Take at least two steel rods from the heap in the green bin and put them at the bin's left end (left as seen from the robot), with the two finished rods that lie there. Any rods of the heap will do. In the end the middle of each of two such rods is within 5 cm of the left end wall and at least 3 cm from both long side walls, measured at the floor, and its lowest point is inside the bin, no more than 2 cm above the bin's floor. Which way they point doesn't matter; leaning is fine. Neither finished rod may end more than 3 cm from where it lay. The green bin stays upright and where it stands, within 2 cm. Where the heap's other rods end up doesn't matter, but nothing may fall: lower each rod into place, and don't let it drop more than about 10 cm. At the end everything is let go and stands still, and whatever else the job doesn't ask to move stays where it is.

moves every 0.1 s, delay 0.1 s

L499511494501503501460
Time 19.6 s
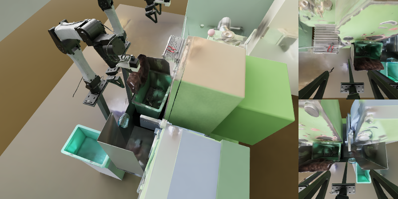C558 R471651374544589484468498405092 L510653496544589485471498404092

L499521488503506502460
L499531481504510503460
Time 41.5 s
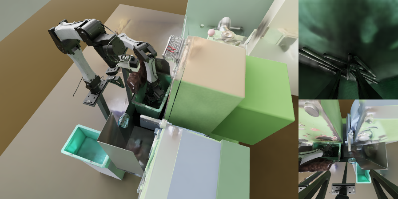C558 R471651374544589484468498405092 L495798434483599500528505404037

L499503502501500500478
L499503504502500500473
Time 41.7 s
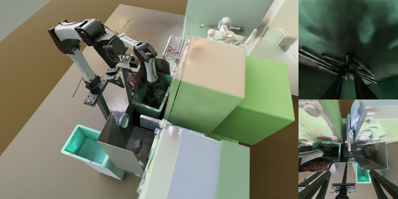C558 R471651374544589484468498405092 L495798433483599499528504404021

L498503507502500500484
L498503508503500500495
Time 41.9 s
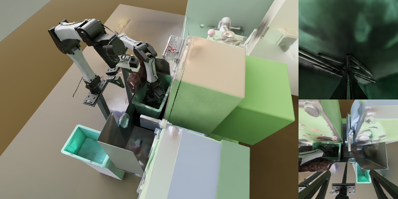C558 R471651374544589484468498405092 L495798432483599498528502404006

L498502509503500500495
L498502509503500500495
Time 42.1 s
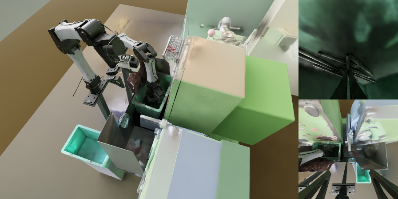C558 R471651374544589484468498405092 L495798432483599498528502404006

L502495504502500499495
L506487499500500498495
L505477499
L505468500
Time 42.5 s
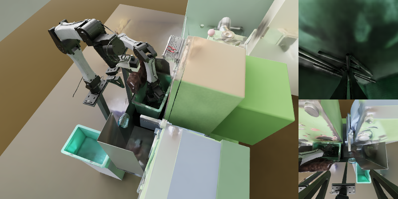C558 R471651374544589484468498405092 L495798432483599498528502404006

L504471500
L509474494500500498495
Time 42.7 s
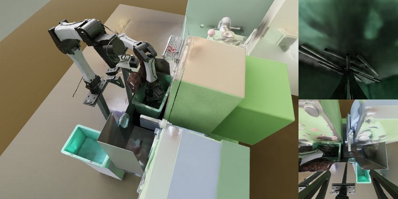C558 R471651374544589484468498405092 L492798435481598500527506404006

L514476488498500496495
L514478488498500496495
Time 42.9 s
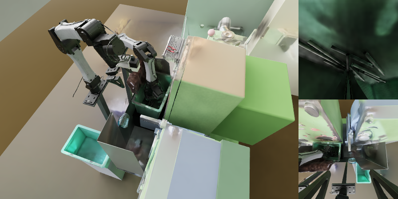C558 R471651374544589484468498405092 L491798437480598502527508404006

L514480488498500496495
L513481489498500496495
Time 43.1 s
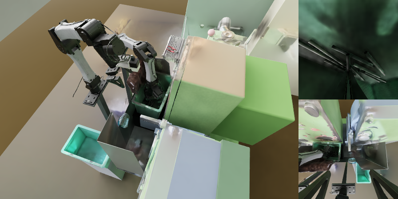C558 R471651374544589484468498405092 L491798437480598502527508404006

L513481489498500496495
L514481489498500496495
L513481489498500496495
L513481488498500496495
L513481489498500496495
L513481489498500496495
L513481489498500497495
L512482489498500497495
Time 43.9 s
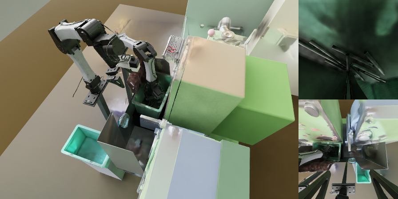C558 R471651374544589484468498405092 L491797437480598502527508404006

L510487491498500497495
L506493495
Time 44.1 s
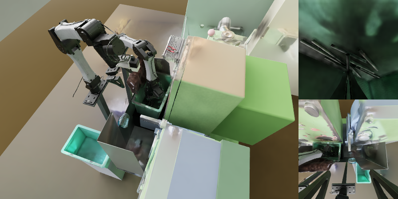C558 R471651374544589484468498405092 L493794435482598501527506404006

L502499499
hold
